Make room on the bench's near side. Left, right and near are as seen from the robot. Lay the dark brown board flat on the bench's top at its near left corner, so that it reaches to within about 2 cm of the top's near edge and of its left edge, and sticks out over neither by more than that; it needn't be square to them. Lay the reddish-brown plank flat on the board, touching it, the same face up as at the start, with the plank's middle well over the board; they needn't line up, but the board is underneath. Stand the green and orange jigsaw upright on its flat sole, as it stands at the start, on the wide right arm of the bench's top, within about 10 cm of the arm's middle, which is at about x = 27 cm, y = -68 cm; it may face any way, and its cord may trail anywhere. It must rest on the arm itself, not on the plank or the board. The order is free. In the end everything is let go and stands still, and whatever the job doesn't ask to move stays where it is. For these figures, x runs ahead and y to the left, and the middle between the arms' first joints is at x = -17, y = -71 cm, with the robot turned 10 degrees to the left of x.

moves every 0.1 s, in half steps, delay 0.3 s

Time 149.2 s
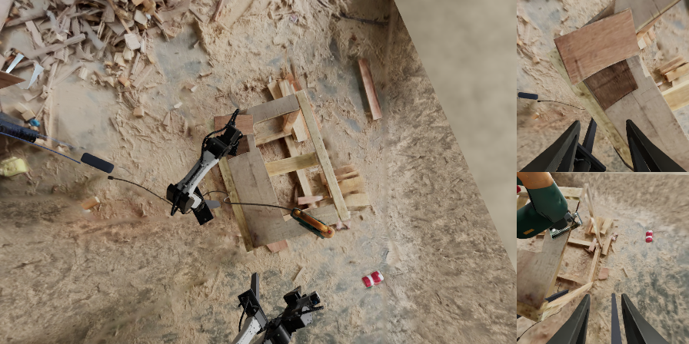C583 R550818155546580539552511415040 L466821323506596529597502474059

L508490502501502494500
L508490502501502494500
L508490502501502494500
L506490501501502494500
L505490503
L503492503
L503492503
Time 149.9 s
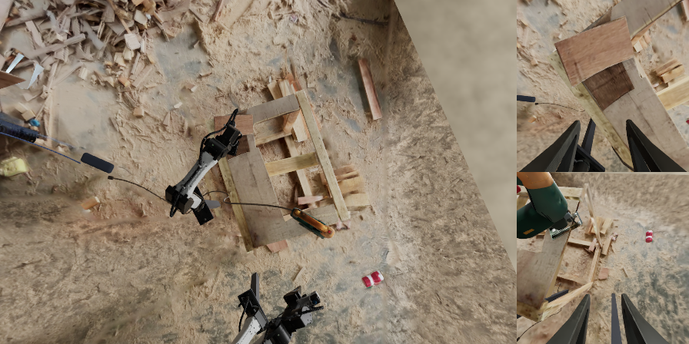C583 R550818155546580539552511415040 L466820323507595529596501474059

L502492502
L502494502
L502494502
L502494500
L502494500
L502494500
L502494500
L502494500
L502494502
L502494502
L502494502
L500496500
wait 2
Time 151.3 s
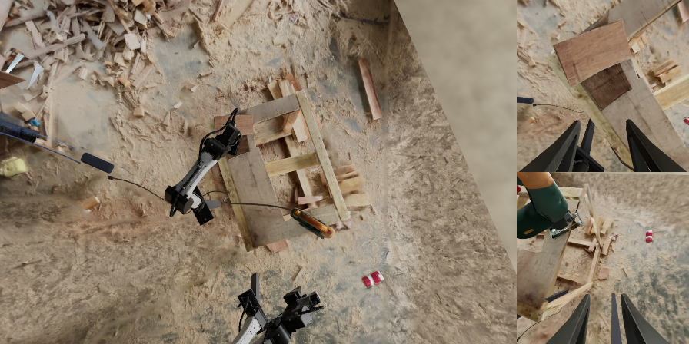C583 R550818155546580539552511415040 L467819323509595529596500473059

done
